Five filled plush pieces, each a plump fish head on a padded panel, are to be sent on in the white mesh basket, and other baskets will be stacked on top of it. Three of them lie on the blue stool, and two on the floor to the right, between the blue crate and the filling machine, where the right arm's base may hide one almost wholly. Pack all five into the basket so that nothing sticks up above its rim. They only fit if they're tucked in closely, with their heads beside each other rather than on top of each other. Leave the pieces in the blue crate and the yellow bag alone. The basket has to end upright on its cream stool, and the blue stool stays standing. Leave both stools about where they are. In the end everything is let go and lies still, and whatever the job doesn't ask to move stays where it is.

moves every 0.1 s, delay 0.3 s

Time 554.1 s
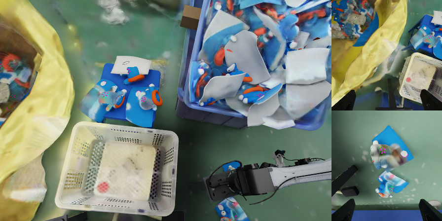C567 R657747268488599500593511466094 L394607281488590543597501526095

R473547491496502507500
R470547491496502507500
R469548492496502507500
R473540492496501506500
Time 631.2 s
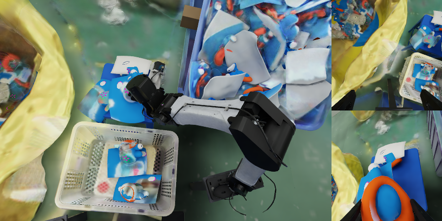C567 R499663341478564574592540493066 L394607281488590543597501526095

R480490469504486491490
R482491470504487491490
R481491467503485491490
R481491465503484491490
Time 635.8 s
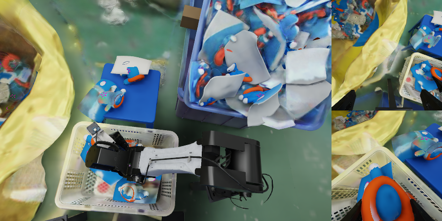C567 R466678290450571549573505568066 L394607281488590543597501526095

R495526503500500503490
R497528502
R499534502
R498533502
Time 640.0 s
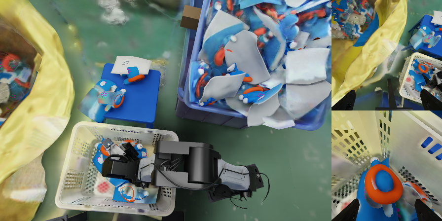C567 R474707286454574549573501568082 L394607281488590543597501526095

R506456505485508515500
R505460512483510516500
R505462517481512516500
R503463516481512517500
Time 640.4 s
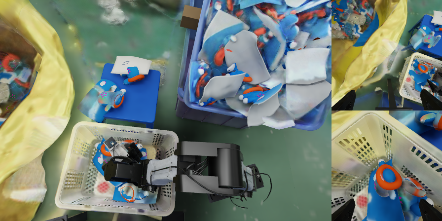C567 R476694283449573545574512566094 L394607281488590543597501526095

R502463515480511518500
R502466517481511518500
R503468520481512518500
R501470523481512519500
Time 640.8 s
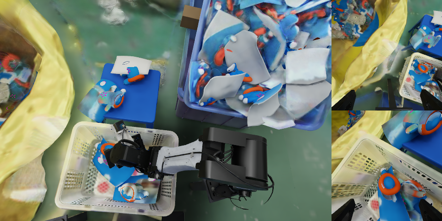C567 R478684291444572541579533552094 L394607281488590543597501526095

R500469524482512521500
R501473525482512521500
R501474527483512521500
R503486527483512519500
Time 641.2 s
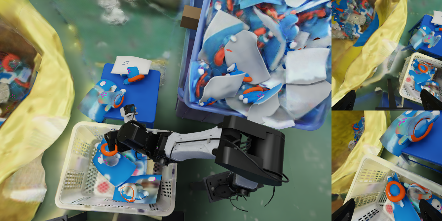C567 R479677300439569538579552532094 L394607281488590543597501526095

R506497526482513517500
R506502525482513518500
R508506523482513517500
R509507522482513517500
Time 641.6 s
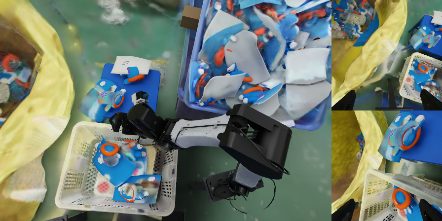C567 R482675311435566538574567509094 L394607281488590543597501526095

R509503522483513518500
R509503522484513518500
R511505521485513517500
R510510517486513516500
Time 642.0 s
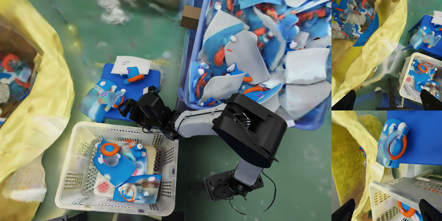C567 R487679321434565537564575484094 L394607281488590543597501526095

R508514514487512514500
R498516513491509512500
R490514513494506510500
R485506512498504509500
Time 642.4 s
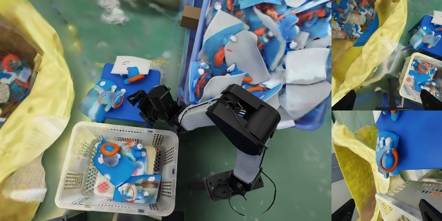C567 R493684329433563540551578463094 L394607281488590543597501526095

R480497511501501508500
R479493509502499507500
R479494506503498506500
R482497504502498504500
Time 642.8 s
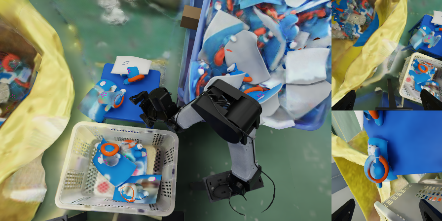C567 R493693332434564539544576452094 L394607281488590543597501526095

R486497501501498504500
R486496500501498504500
R487496501501498504500
R486498501502498503500
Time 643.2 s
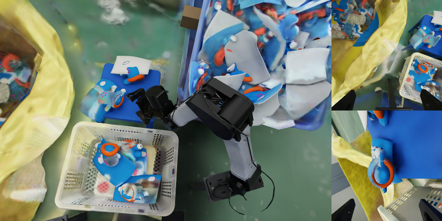C567 R489694335432561541542577453094 L394607281488590543597501526095

R486498501502498503500
R488496500502498503500
R490494499502498503500
R492492499502498503500
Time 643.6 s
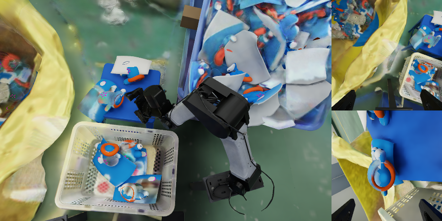C567 R487696337432561540541578452094 L394607281488590543597501526095

R493492498502498503500
R493493498501498503500
R493493498501498503500
R495494499501498503500
R496495500
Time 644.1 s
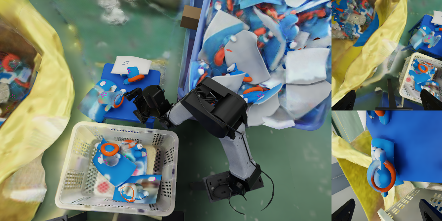C567 R486696337432561540541578453094 L394607281488590543597501526095

R498497500
R499498500
hold
hold
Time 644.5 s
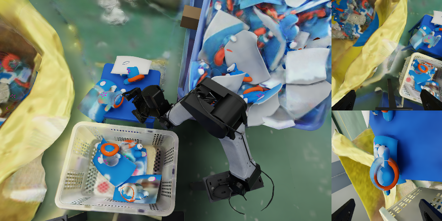C567 R485695337430559540540579454094 L394607281488590543597501526095

hold
R497506502500501497500
R494511504500501495500
R488516506500501494500
R488522505500501492500
R486526506499501491500
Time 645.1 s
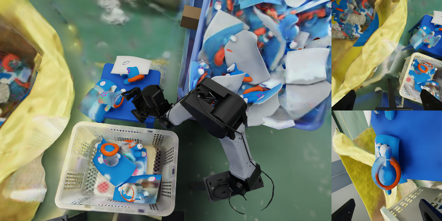C567 R484694337429558540540580455094 L394607281488590543597501526095

R485526506499501492500
R491522505500501493500
R495522504499501494500
R498523505499501494500
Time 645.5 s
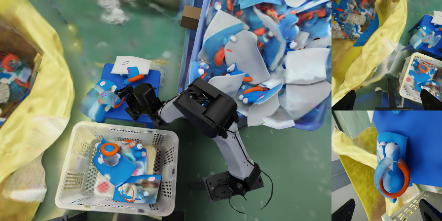C567 R476696340429558540541580456094 L394607281488590543597501526095

R497522506499501495500
R497520505499501495500
R499518503499501495500
R499516503499501496500
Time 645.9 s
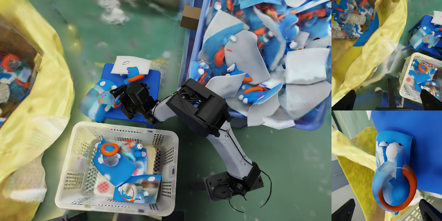C567 R471700342430559541542580457094 L394607281488590543597501526095

R500515502499501496500
R500516502499501496500
R499516502499501496500
R499515502500501496500
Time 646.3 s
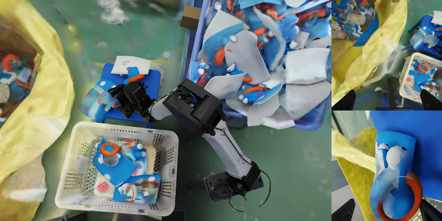C567 R469702344430559541542580457094 L394607281488590543597501526095

R502513501499501496500
R504511499499501496500
R505511499499501496500
R505511499499501496500
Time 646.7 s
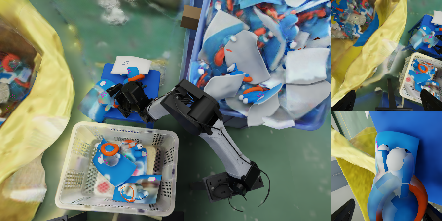C567 R467703345430558541542580457094 L394607281488590543597501526095

R505511499499501496500
R505510499499501496500
R504507499
R502504499
hold
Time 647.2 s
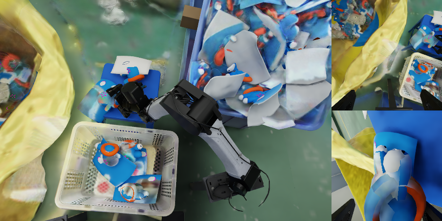C567 R467705345431560541543579457094 L394607281488590543597501526095

hold
hold
hold
hold
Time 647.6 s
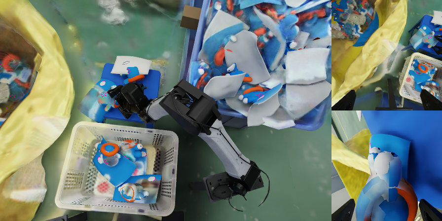C567 R468706345433561541544578456094 L394607281488590543597501526095

R500499501500500501460
R500499501500500501460
R500499500500500501460
R500500500500500501460
R500499500500500501460
R500499500500500501460
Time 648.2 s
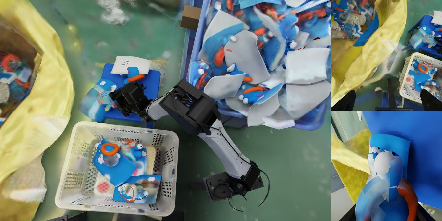C567 R468706345433561541544578456068 L394607281488590543597501526095

hold
R502487500
R504476499
R506468499
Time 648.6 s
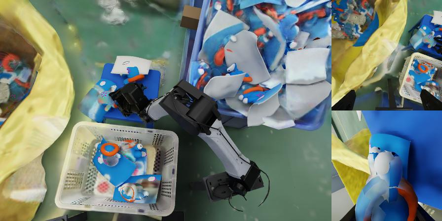C567 R468706345433561541544578456067 L394607281488590543597501526095

R506460500499499500490
R505451503
R505445506500500500490
R506440505
R504437503
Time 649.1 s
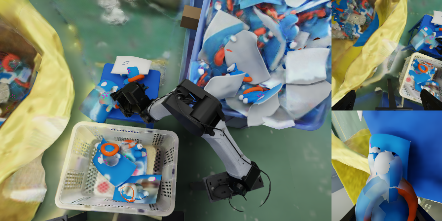C567 R470703343434563540546577455067 L394607281488590543597501526095

R501433503502500502490
R499430504503500503490
R499446504
R499461504501500501490
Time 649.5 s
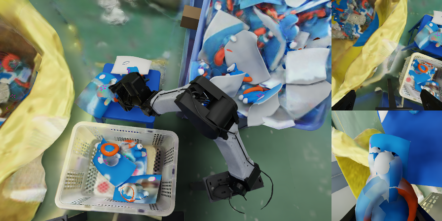C567 R470688345433563540545577455067 L394607281488590543597501526095

R500474503
R501480502
R501479503
R499477504502500502490
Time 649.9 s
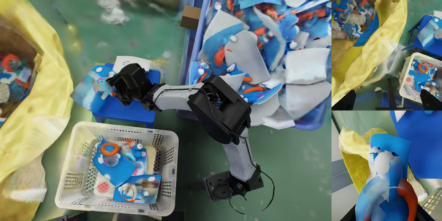C567 R470677345432562541544578456067 L394607281488590543597501526095

R498476505503500503490
R497479505503500503490
R498487503
R499497501
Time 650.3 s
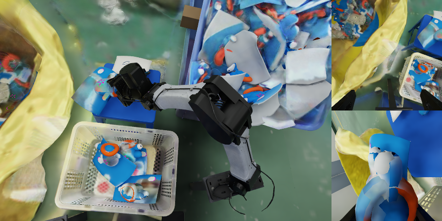C567 R471676345434564540546576455067 L394607281488590543597501526095

R501504499
R501505499
R501504499
R501504499
